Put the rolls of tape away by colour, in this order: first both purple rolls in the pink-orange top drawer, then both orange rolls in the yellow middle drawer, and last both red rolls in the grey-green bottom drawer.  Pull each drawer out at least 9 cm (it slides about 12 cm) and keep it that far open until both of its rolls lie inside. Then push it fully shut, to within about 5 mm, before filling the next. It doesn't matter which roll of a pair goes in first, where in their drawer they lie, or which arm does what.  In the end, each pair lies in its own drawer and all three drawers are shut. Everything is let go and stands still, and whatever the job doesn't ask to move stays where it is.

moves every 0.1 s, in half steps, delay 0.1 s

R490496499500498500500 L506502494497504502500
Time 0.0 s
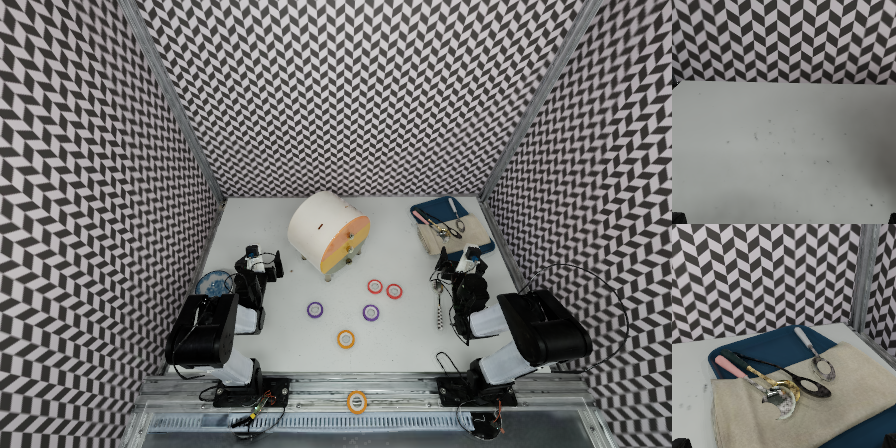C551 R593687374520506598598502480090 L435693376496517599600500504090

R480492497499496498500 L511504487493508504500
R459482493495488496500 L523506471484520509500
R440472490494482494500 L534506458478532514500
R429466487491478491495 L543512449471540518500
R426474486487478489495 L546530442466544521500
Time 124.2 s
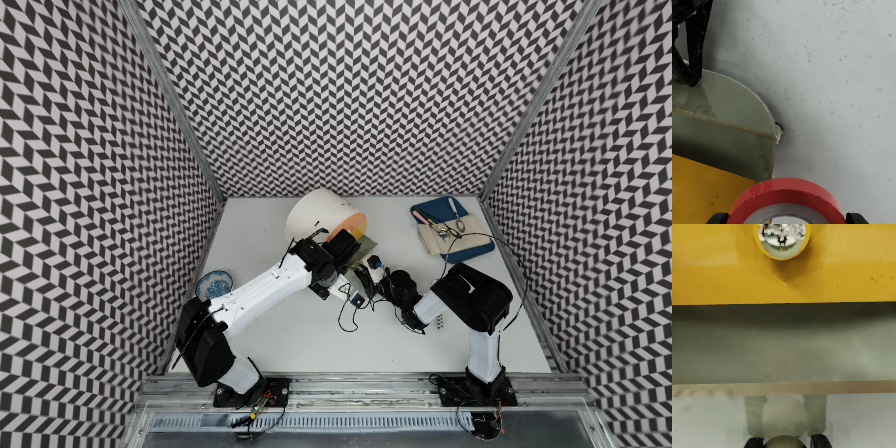C551 R514706366433525570572500569024 L491682344506594532438529427051

R557506446
R547506453
R535506464
R527506471
R521504479
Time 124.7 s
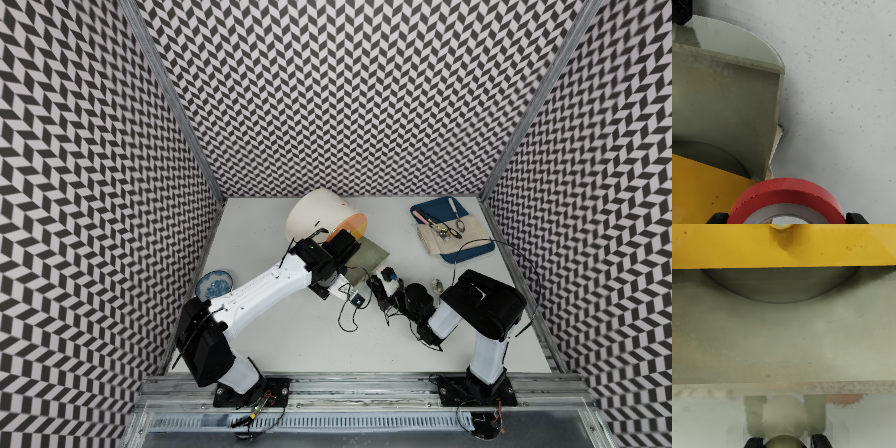C551 R523706357433524570572500569024 L491682344506594532438529427051

R518504483
R515504485
R513504486
R512504489496496497529
R510504490496496497529
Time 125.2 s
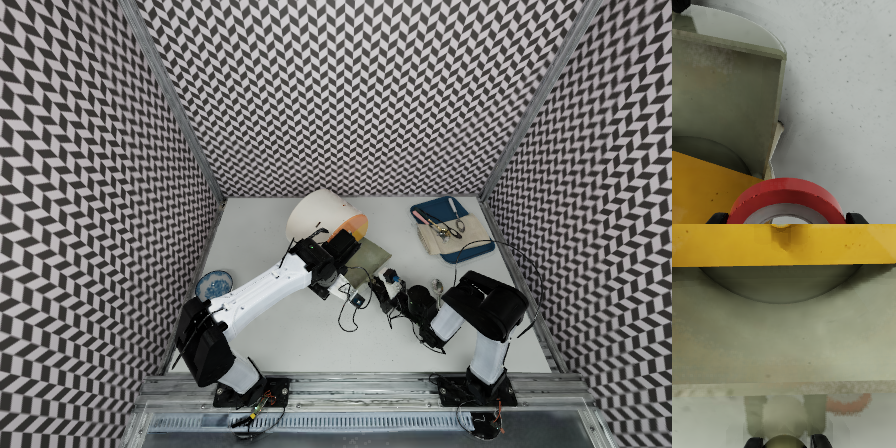C551 R524707356433525570572500569028 L491682344506594532438529427051

R509502491499496498520
R505488497
R506484499505498504500
R506484499505498504500
R523480483505496504500 L517506511495504503500
R537478468505496504500 L533512523491508505500
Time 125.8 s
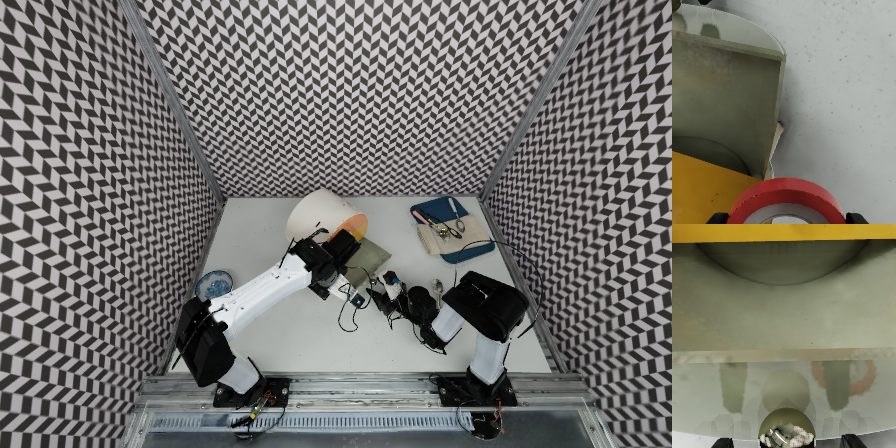C551 R525710354433529569572501569051 L491682345506595532438529427051

R556470473507490501500 L553518530484514509500
R560458492513482502500 L559524524479518512500
R564458517514476497500 L564520520477520513500
R561472519509468491500 L561520514477522515500
R554480518504460486500 L551522517478524519500
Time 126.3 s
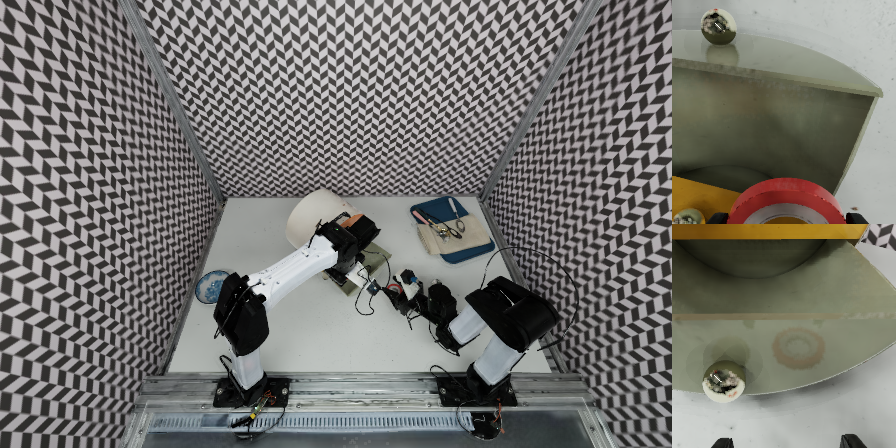C551 R539706355434529569572498570051 L504684354504596526433522429051

R547480522504456486500 L543526520480526522500
R542484522501454490500 L527532519481526524500
R542492518499454494500 L514534517481526524500
R538490520499454503500 L500536512483522523500
R536492523498456508500 L493536508484518520500
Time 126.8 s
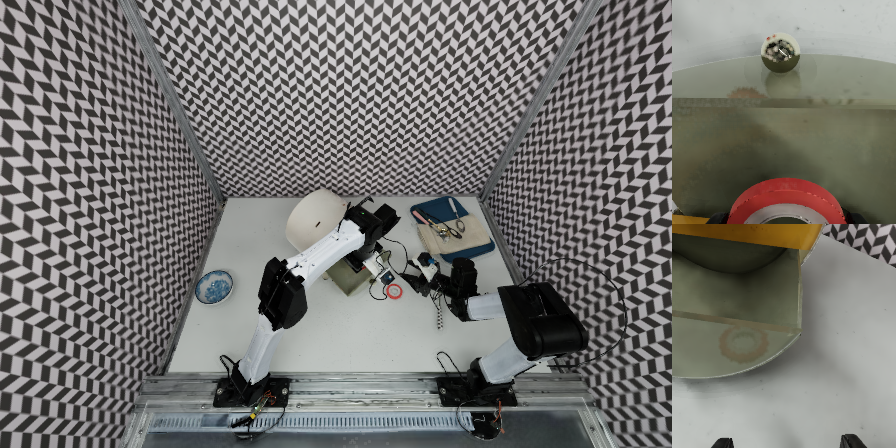C551 R553702367426533559560491580051 L515688364500598520423512437051

R531494524499458514500 L484538500486512517500
R529488523501460518500 L479540496490508515500
R524484519502464520500 L478540489492506511500
R522482515503468521500 L483542489494504510500
R517482509502472520500 L486532492495504507500
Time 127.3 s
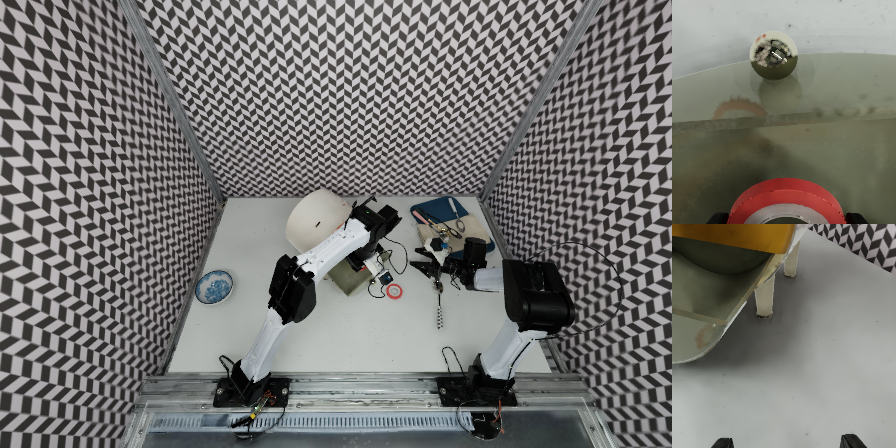C551 R561701377416529545545494589051 L514695365495599515420505441051

R515484503501478518500 L490516499
R513484499502482515500 L490514499
R513486499501486513500 L488516495
R512488498502488512500 L486514492498502505500
R513488499501492511500 L488512491498504505500
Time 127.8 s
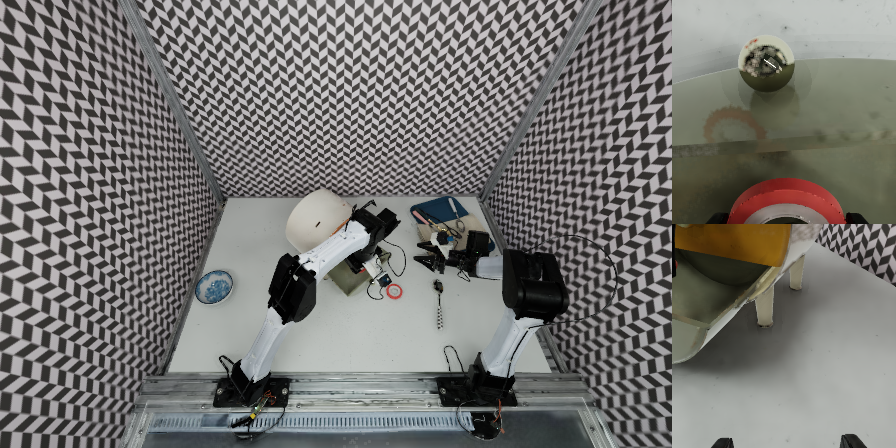C551 R564701382410523537538496593051 L514698366494599515420504441051

R515486498501492511500 L488508491497502504500
R517484502501494511500 L489500492
R514486501502494508500 L489498492
R512488498500494509500 L488498491
R508488493500494509500 L488498491
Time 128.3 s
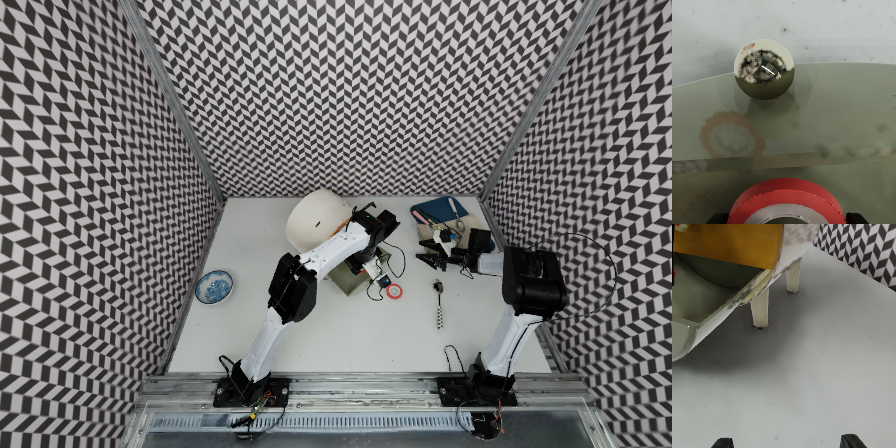C551 R565700383410522537537496593051 L514699366494599515420504441051

R507490492500494509500 L488498491
R507488492502496508500 L487498489498504505500
R507488492502496508500 L487498489497504504500
R507488492502496508500 L487498489497504504500
R508488493502496508500 L487498489
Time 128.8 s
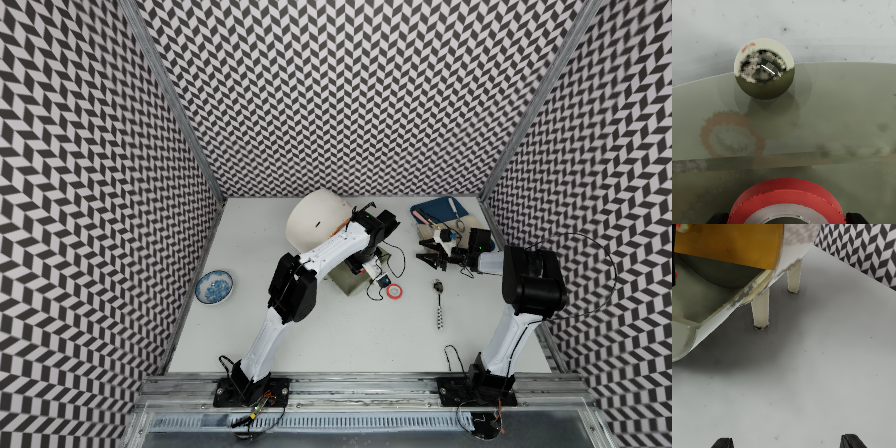C551 R565700383409522536536497593051 L514699366494599515419504441051

R507490492502496508500 L487498489
R508488493502496508500 L487498489
R507488492502496508500 L489494492
R507490492502496508500 L493488495
R507488492502496508500 L493488495
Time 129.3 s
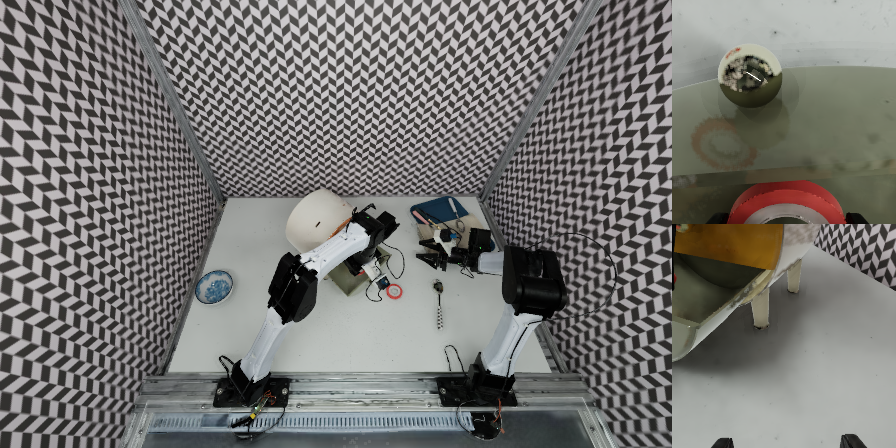C551 R565700383409522536536497593051 L513701366493599514419503442051

R507488492502496508500 L493488495
R507490492502496508500 L493488495
R507488492502496508500 L493488495
R507488492502496508500 L493488495
R508488493502496508500 L494488494
R507488492502496508500 L494490494
R507490492502496508500 L494494494
R507488492502496508500 L494498494
R507488492502496508500 L494500494
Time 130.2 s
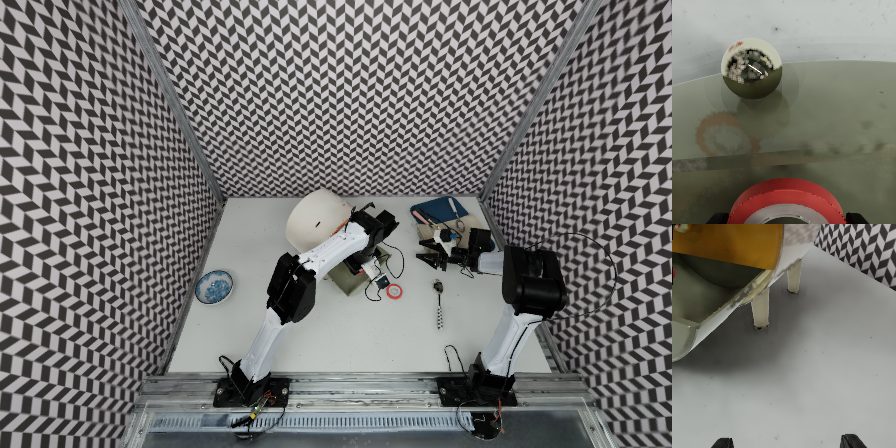C551 R565700383409522536536497593051 L513699366494599514419503442051

R507488492502496508500 L494498494
R507488492502496508500 L494498494
R507488492502496508500 L494498494
R506490494501496506500 L495498496
R502494495 L495498496
R500498496 L495498496
R499500498 L495498496
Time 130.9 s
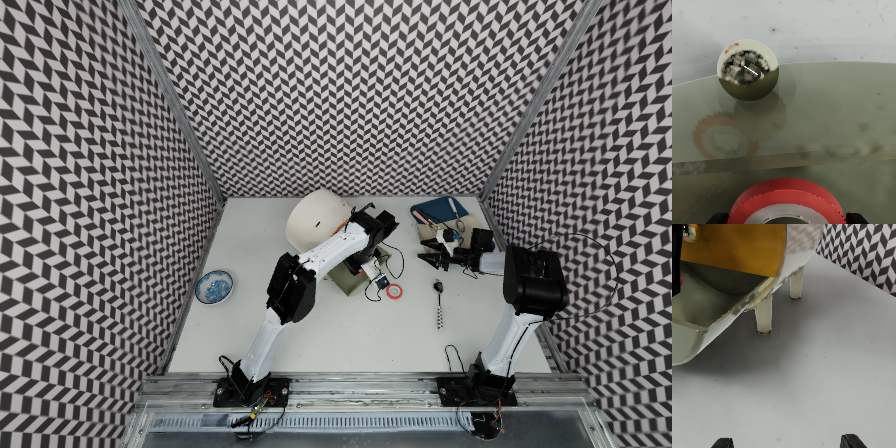C551 R566699382408519535535497594051 L513700366494599514419503442051

L495498496
L495498496
L494506497
L492516498
L493530499
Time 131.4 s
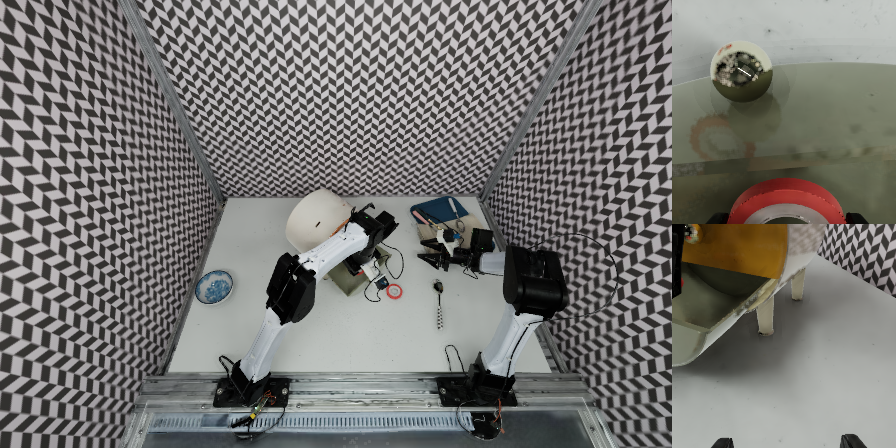C551 R566699382408519535535498594051 L512700364493599513418501442051

L497542506
L502538512
L506530515505500497500
L510514517507500496514
L510508513505500497511
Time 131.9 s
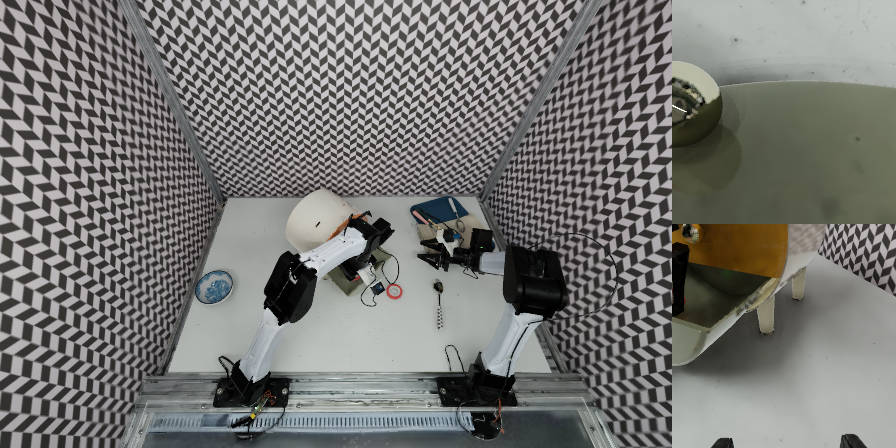C551 R566699382408519534535498594051 L510707364492599512419500442055

L506504510503500498507
L504504507
L504504507
L504504507
L506494506
L507482505
L510454501
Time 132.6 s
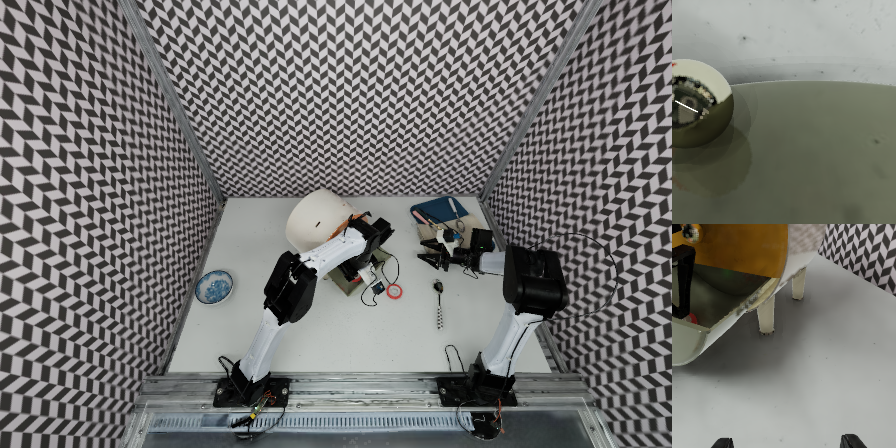C551 R566699382408519534535498594051 L511707364492599513418501442063

L515428498504502500500
L525422488513510502500
L530430476517520506500
L543448458521526509500
L558452456527530508500
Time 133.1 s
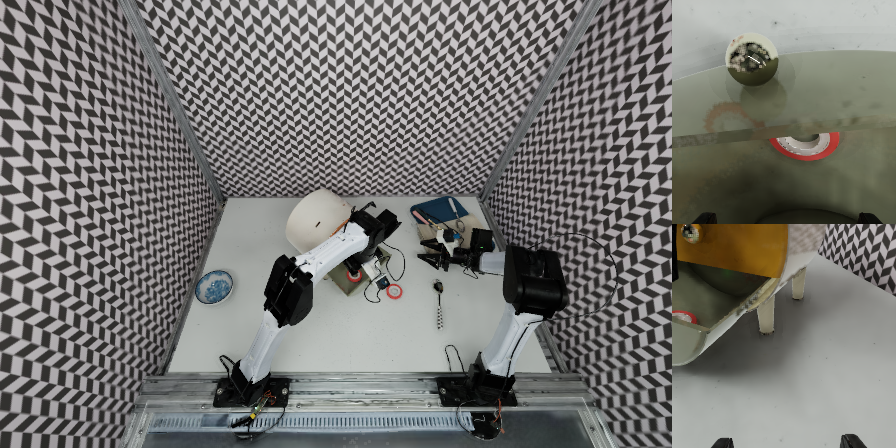C551 R566699382408519534535498594051 L515694363493598521414505448063

L563460458531530506500
L564474460532528505500
L565494461527526508500
L567506465525526509500
L569522471519524510500
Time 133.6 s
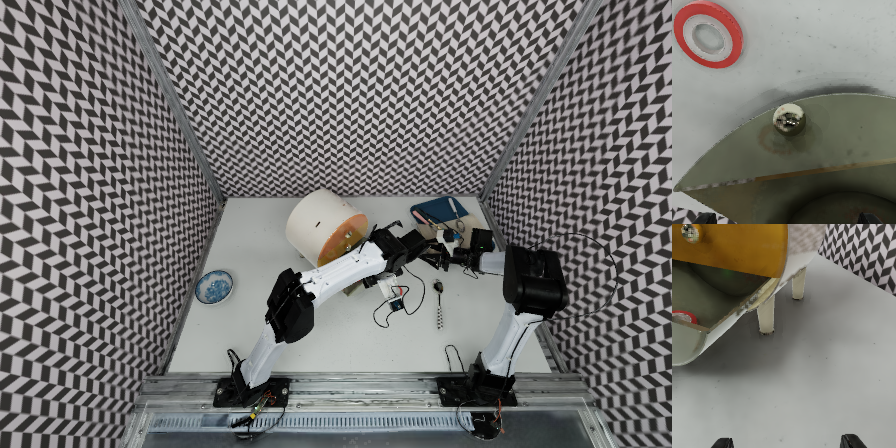C551 R566699382408519534535498594051 L528688351496593536405509469063

L570540475514524513500
L566560484507522517500
L568576490504522519500
L557578496498516517500
L546572497496512514500
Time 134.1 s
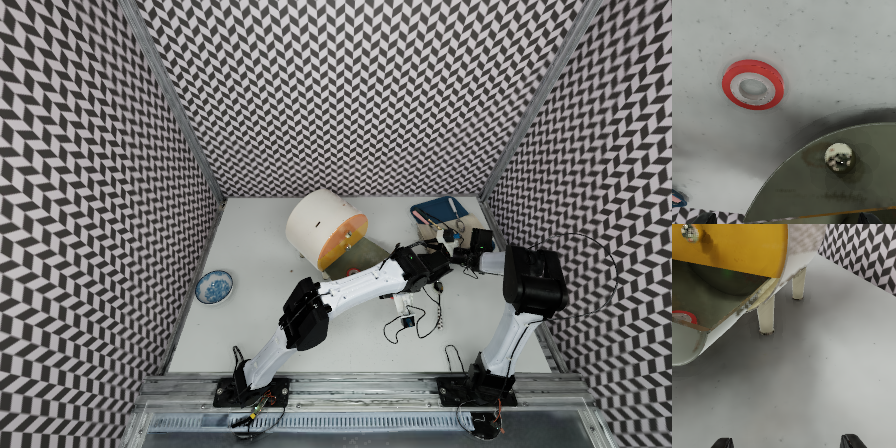C551 R566699382408519534535498594051 L539694346496591540401503483063

L530552500497506511500
L522550499496504509500
L521552497495504507500
L519550496497502506500
L515556498497502506500
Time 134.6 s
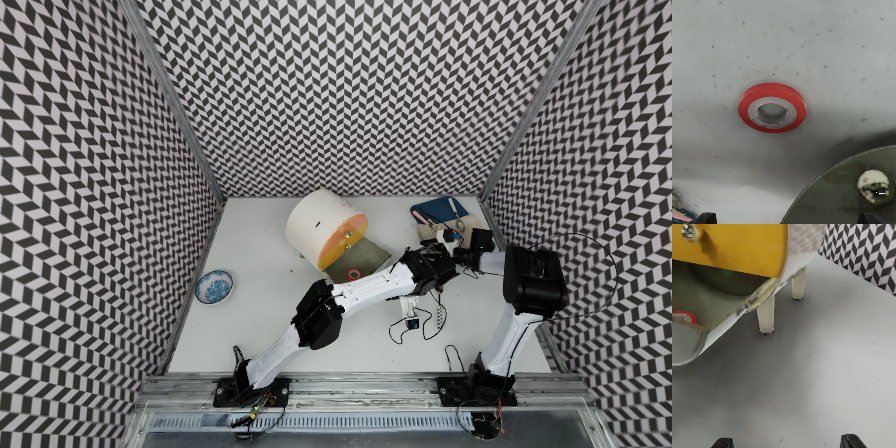C551 R566699382408519534535498594051 L543699347495592540401501485063

L514554504497502506500
L515556506
L515556506
L515556506
L513554507
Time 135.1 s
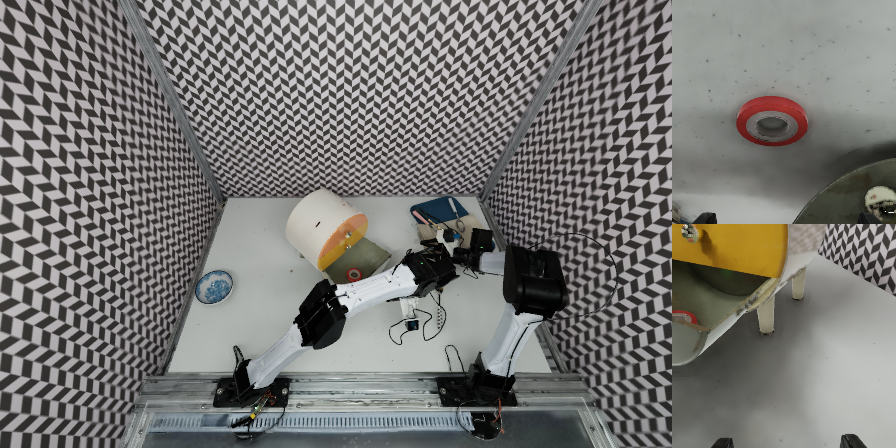C551 R566699382408519534535498594051 L543701347494592539401499486063

L513552507
L508554507
L506556506
L505556504497500506500
L504554503497500506500
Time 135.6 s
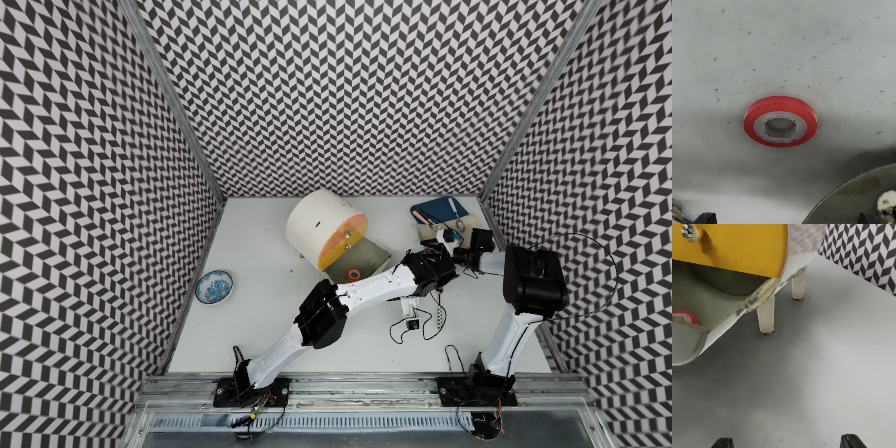C551 R566699382408519534535498594051 L544702348495591540401501486063

L505550502497500506500
L504548500497500506500
L505546502497500506500
L505548502497500506500
L505546502497500506500
L504546500497500506500
L504546500497500506500
L504546500497500506500
L505546502497500506500
L505546502497500506500
L505540502
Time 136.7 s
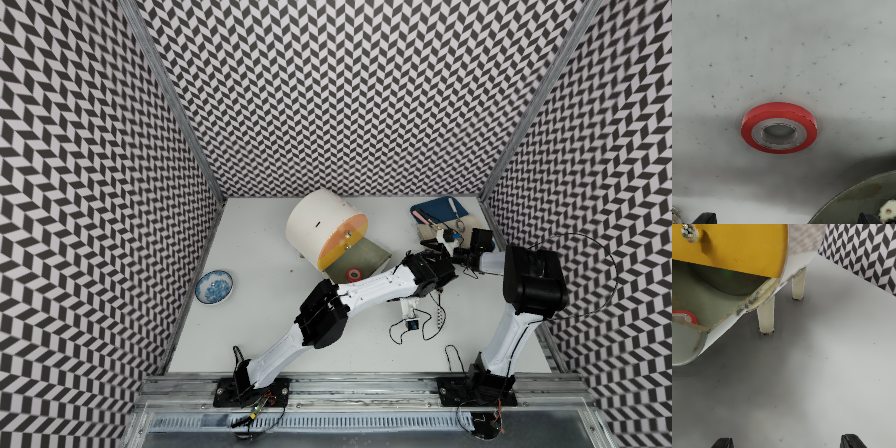C551 R566699382408519534535498594051 L544705348494592539401499486063

L505528502
L505520502
L505520502
L505520502
L505520502
L505520502
L505520502
L505520502
L505520502
L505520502
L505514502
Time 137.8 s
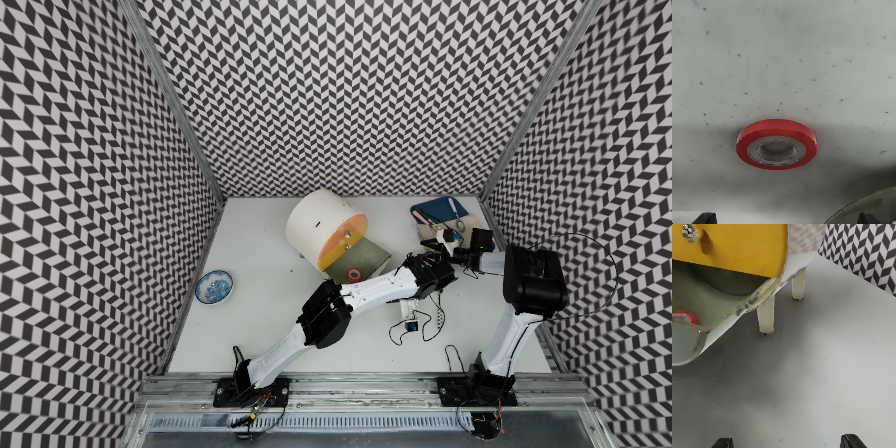C551 R566699382408519534535498594051 L544708348492592539401497486063

L505504502
L505496502
L505494502
L505494502
L506506506
L505516513
L505538522
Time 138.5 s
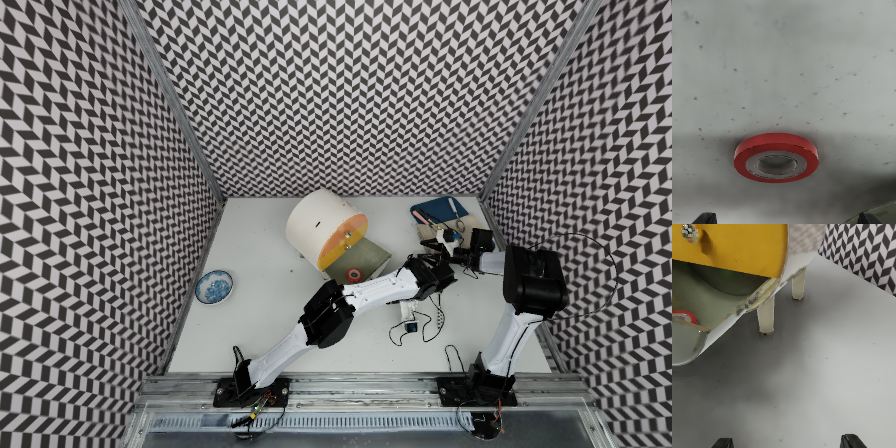C551 R566699382408519534535498594051 L545709349493592539401498486063

L504558528
L500564525
L501556518
L501538511
L504526507
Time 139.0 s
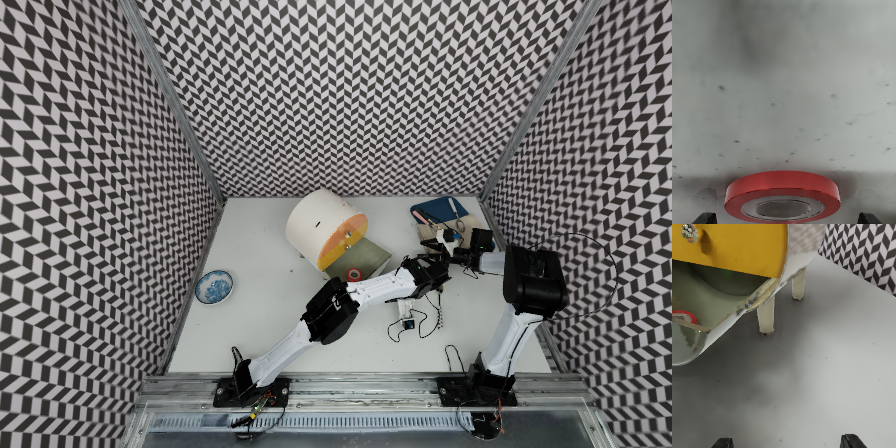C551 R566699382408519534535498594051 L545718354492592539401497486063

L504522503
L501524502
L497522499498500501482
L496518497498500501482
L496514497498500501491
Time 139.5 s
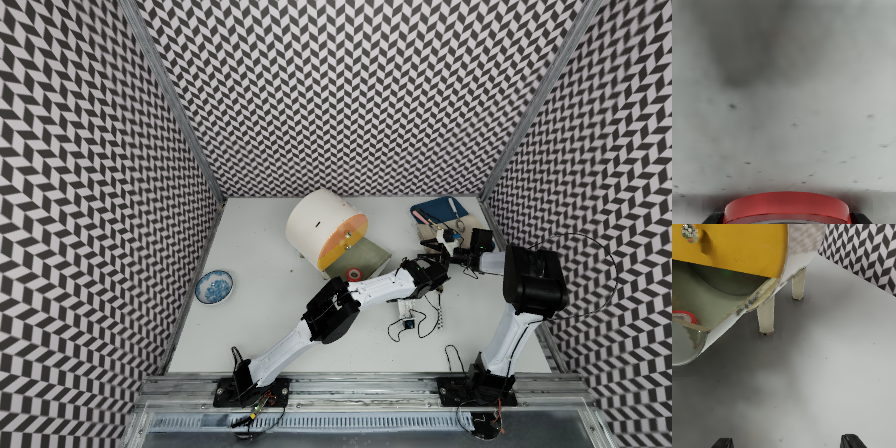C551 R566699382408519534535498594051 L546720354494591540401499486054

L495514496498500501491
L494514497497500502491
L494502497
L494492497
L495460496497498499490
L494432494497494495490
L492400493497488483490
L487380489498480471490
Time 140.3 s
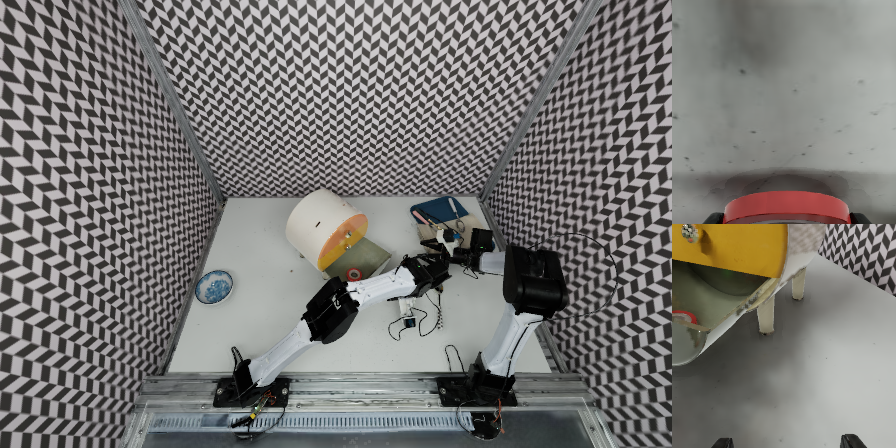C551 R566699382408519534535498594051 L546716354494592539401500485054

L470358496497476463490
L461340504498472455490
L451356516495472462490
L450382521491474468490
L440422520486476483490
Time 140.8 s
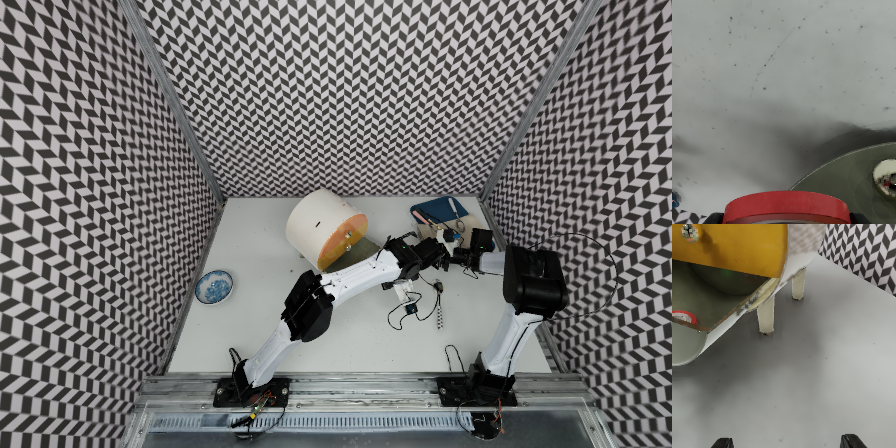C551 R566699382408519534535498594051 L538693357507593537406519470054

L434438516482478492490
L428446515480478497490
L423452513479478500490
L420480508476478506490
L420502501475478512490
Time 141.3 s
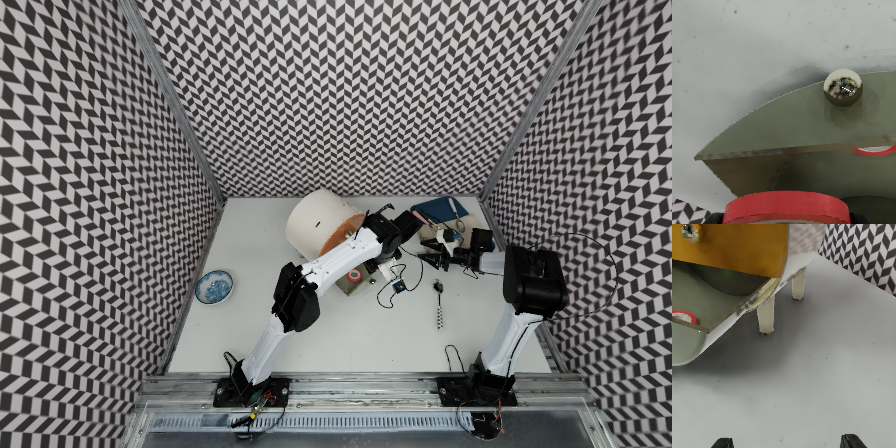C551 R566699382408519534535498594051 L524686365502596528412515455054

L435520498475480512490
L446532493476482511490
L468526488483488507490
L478524489486488503490
L482528487488490502490
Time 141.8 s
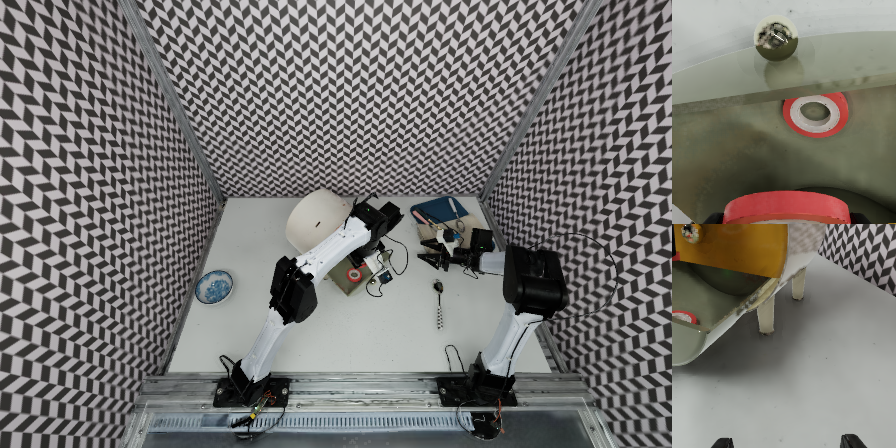C551 R566699382408519534535498594051 L515690367494598519416506445054

L486524487489492501490
L488528491492492502490
L496520497496494497490
L501520497
L501514497
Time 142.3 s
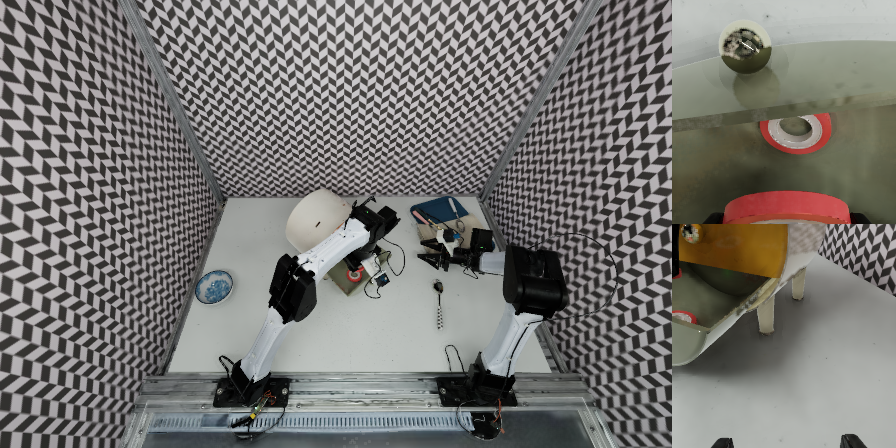C551 R566699382408519534535498594051 L512696366491599514418500443054

L502510499
L502506499
L502502499
L502498499
L501494497502498495490
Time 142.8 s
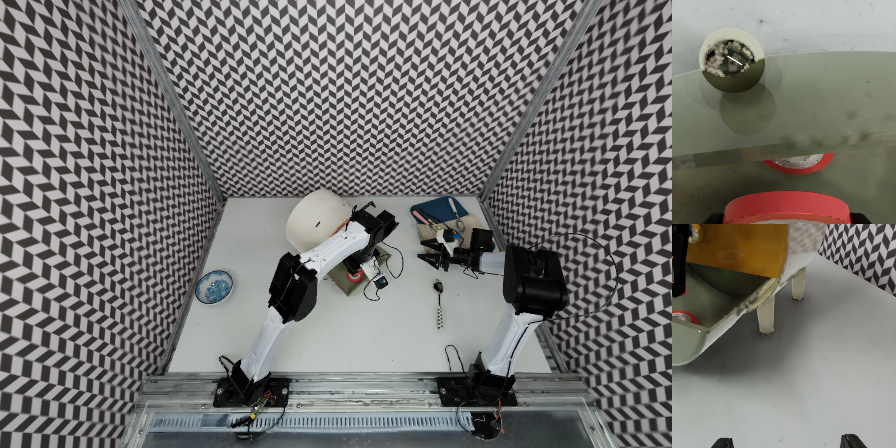C551 R566699382408519534535498594051 L512700366491599513418500443054

L501490497
L500486496
L501482497
L500482496
L500482496
L500482496
L500482496
L500482496
L500482496
L500484496
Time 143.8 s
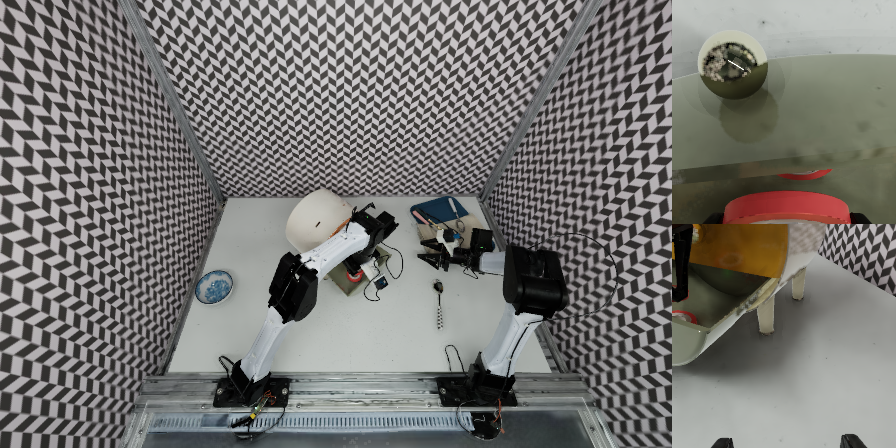C551 R566699382408519534535498594051 L512701366491599513418500443054

L498484497
L499484498
L499486498
L499486498
L499486498
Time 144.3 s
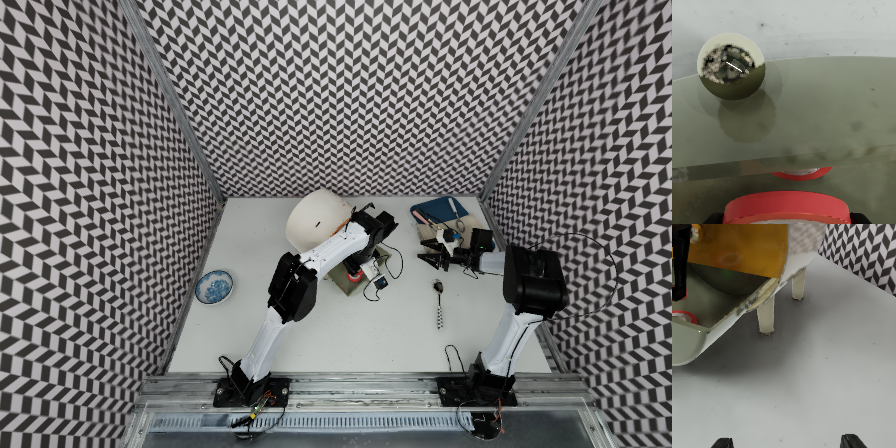C551 R566699382408519534535498594051 L512701366491599513418500443054

L500484500
L500484500
L500486500
L500490500
L500492500
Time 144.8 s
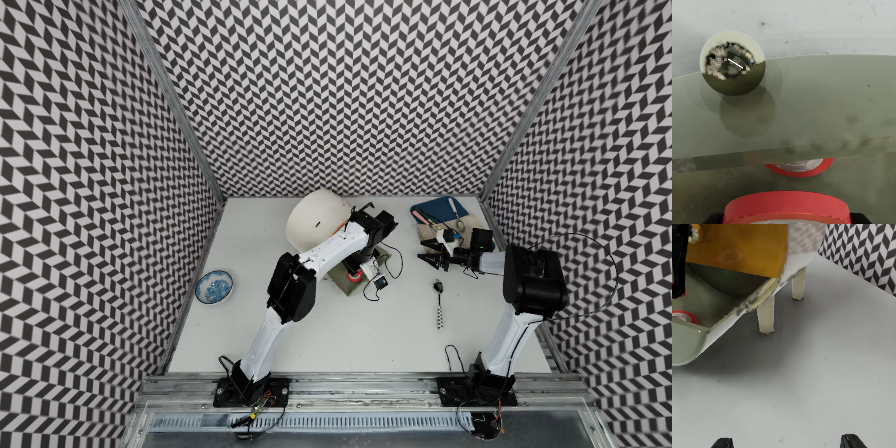C551 R566699382408519534535498594051 L512700366492599513418501442054

L500492500
L500492500
L500492500
L500494500
hold
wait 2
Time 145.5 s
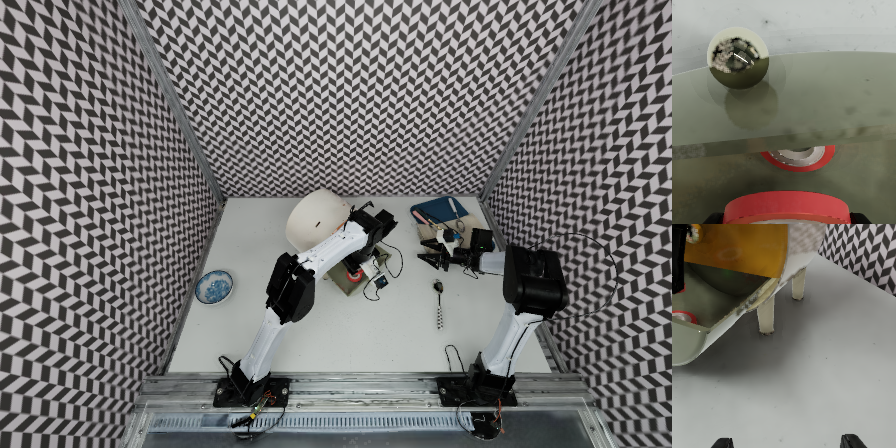C551 R566699382408519534535498594051 L512699366493599514419502442054

hold
L500510500
L498518501
L496534505
L497544506
L499538510
L504528511
R492502490 L509512511504502495514
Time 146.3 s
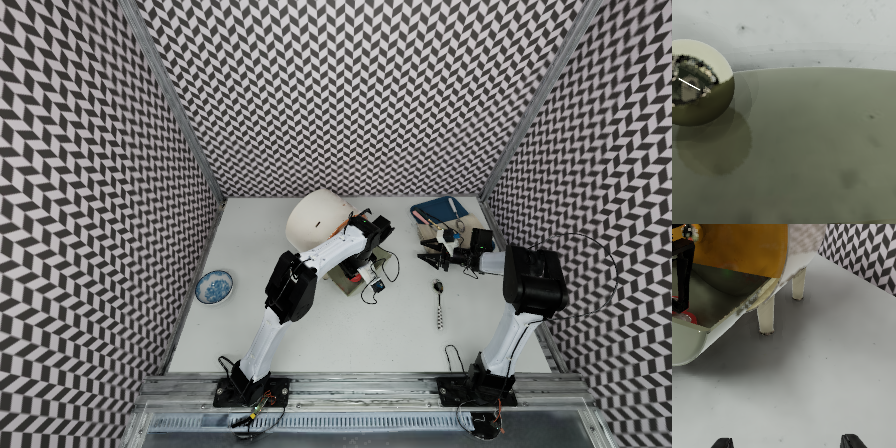C551 R566699382408519534535498594051 L510706365491599512419500441054

R485504481499502498500 L507506508503502496509
R471510457498506497500 L505502504502502499506
R463508438495512496500
R456498433501514493500 L503492501
R457488439504516491500 L504480500
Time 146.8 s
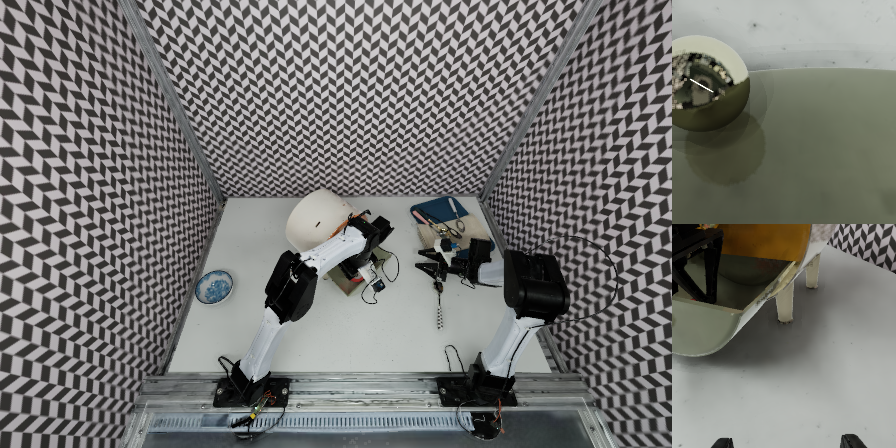C551 R562703371409521536537503593051 L511707366492599513419502441063

R460488444506518490500 L507454496503502498500
R460492444504518491500 L510432490508502498500
R461494446503518494500 L510420485510502497500
R461496451504518495500 L503412473519498494500
R462496452504518495500 L498410460527496492500
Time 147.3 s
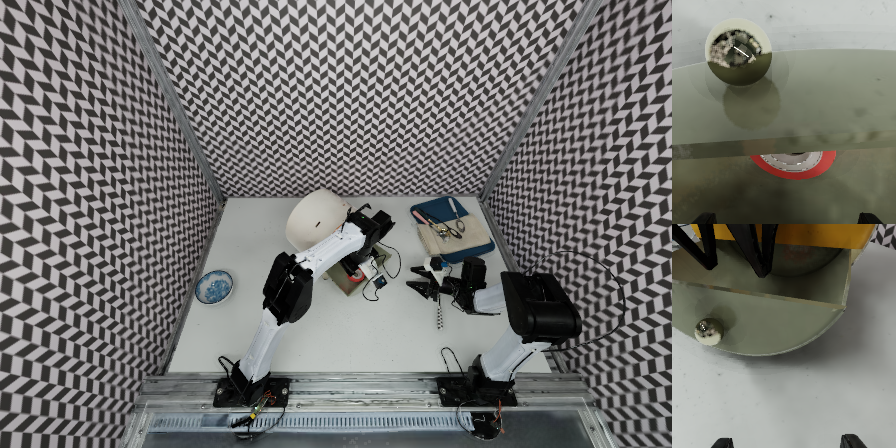C551 R553704356412525540543504590051 L512696366496598518420507441063

R473490472507516496500 L494434464525496495500
R468488475508516498500 L489446467528496493510
R458492470509516500500 L480462472531494494510
R447498458507516501500 L470468466531494494505
R443496477508518502500 L466468468535496492508
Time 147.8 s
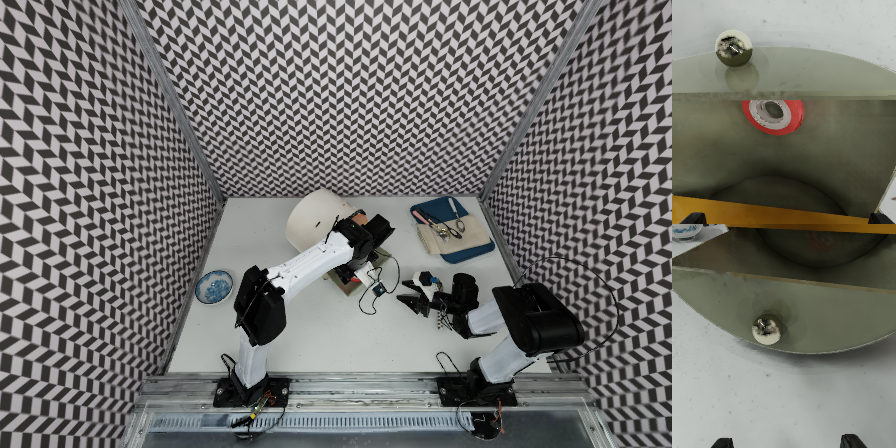C551 R544706346414528542544504589051 L507685355500596529421518441072

R444492502508520502500 L462474477540496489508
R443486538509522504500 L460498490537498493515
R445480565509520504500 L463514504536500494511
R451476580509520504500 L477520515532500496506
R452478579509516504500 L482524521532502496500
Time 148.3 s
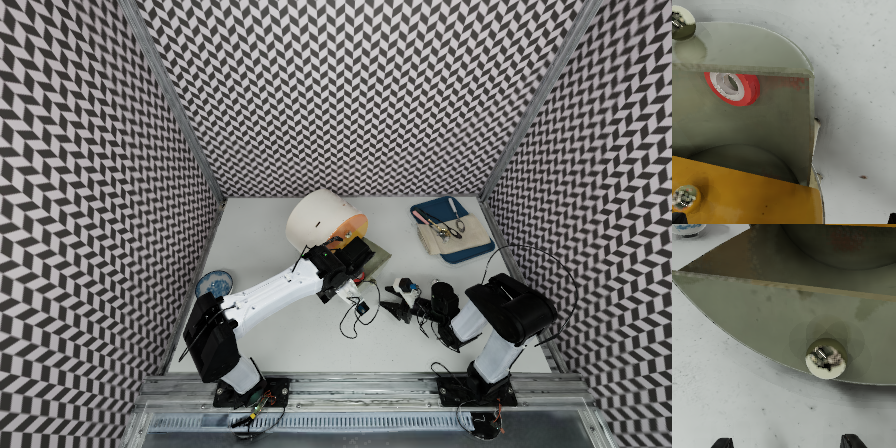C551 R530707348415527545547502588051 L495685346504589546423531445089

R452490566503514501500 L486522524532504496500
R448500563497510499500 L491516525528504496500
R444502563497510499500 L498508526525504495500
R445502562497508499500 L502502529523502496500
R444502563497508499500 L499502523520500498500
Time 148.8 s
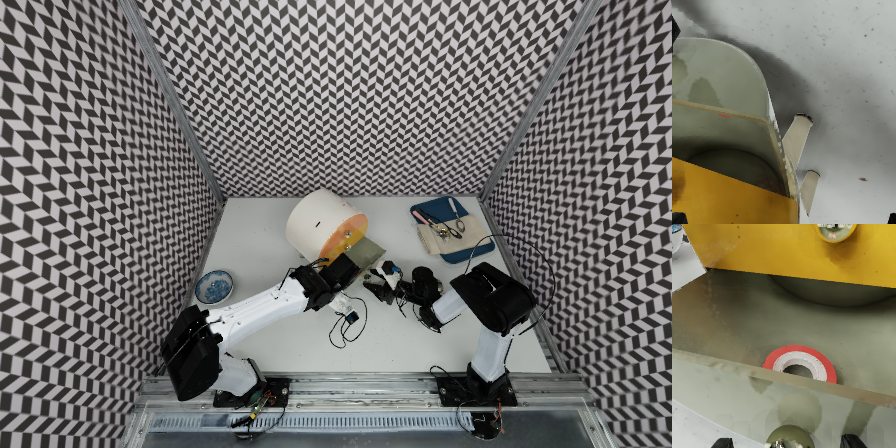C551 R518705361415525547549500587051 L491690346507583555422539450089

R444502563497508499500 L497500520518500499500
R444502561497508499500 L498498517515500498500
R453502551497508499500 L500496516513500499500
R460502543497508499500 L503496517510500501500
R470502533497508499500 L504496519508500502500
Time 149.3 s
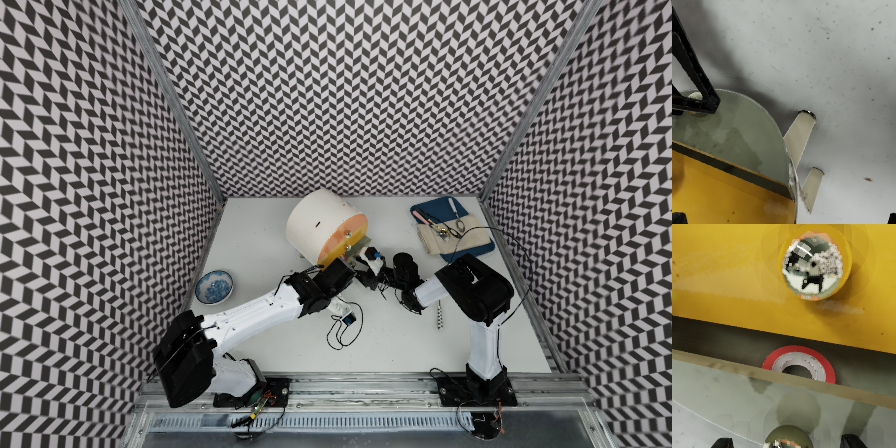C551 R507705372416525547549500587051 L490691347509581558423543453089

R474502528499508498500 L503498517508500502500
R482504521499508498500 L503498514508498502500
R485502518499508498500 L503498514508500502500
R489502513499506498500 L502498512506500503500
R490500510 L502498512506500503500
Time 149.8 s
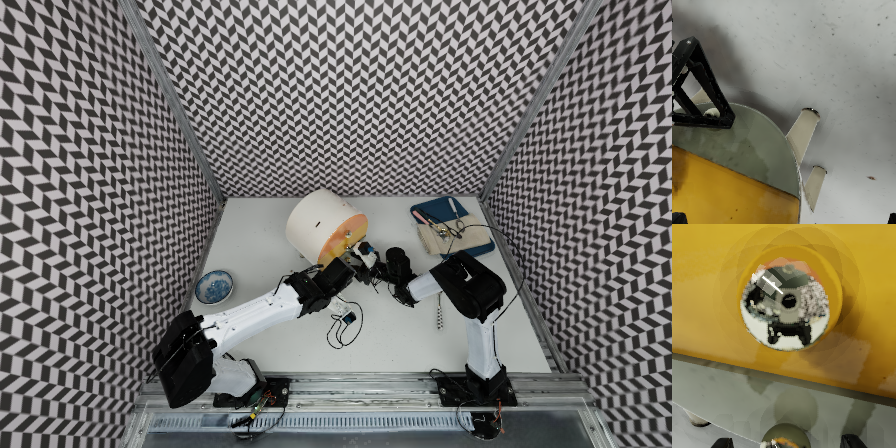C551 R504705376416526548550501587051 L490690347509580559423543453089

R492500507 L502500512506498503500
R494500506 L502500512506498503500
R505500493 L502500512506498503500
R515500482 L502500512506498503500
R531500469 L502500512506500503500
